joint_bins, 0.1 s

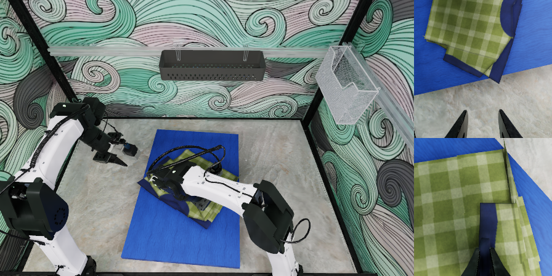R joints 57 113 94 -78 30 102, 260 -57 131, 36 -36 -86, -69 -73 1, 11. L joints -3 103 104 -87 27 106, 336 212 228, 4 -45 -89, -94 30 -19, 35. Camera -117 -55 885, 64 0 -77, 0 -100 1

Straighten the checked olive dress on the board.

128 128 128 128 128 128 0 128 128 128 128 128 128 94
